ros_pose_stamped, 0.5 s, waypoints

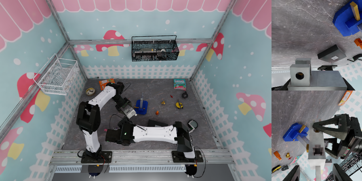R 186 94 188, 84 0 -54, 43 60 67, 51. L 283 99 128, -25 -50 -83, 61 -75 26, 64. Camera -125 46 876, 63 -1 -78, -1 -100 0
right_pose: {position: {x: 0.1863, y: 0.0940, z: 0.1876}, orientation: {x: 0.393, y: 0.784, z: 0.215, w: 0.430}}
right_gripper: {position: 0.0512}
left_pose: {position: {x: 0.2834, y: 0.0992, z: 0.1279}, orientation: {x: 0.912, y: 0.289, z: -0.204, w: 0.209}}
left_gripper: {position: 0.0641}

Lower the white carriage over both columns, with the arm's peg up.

right_pose: {position: {x: 0.2174, y: 0.0905, z: 0.1711}, orientation: {x: 0.397, y: 0.783, z: 0.214, w: 0.429}}
right_gripper: {position: 0.0523}
left_pose: {position: {x: 0.2841, y: 0.0990, z: 0.1278}, orientation: {x: 0.912, y: 0.289, z: -0.203, w: 0.210}}
left_gripper: {position: 0.0510}
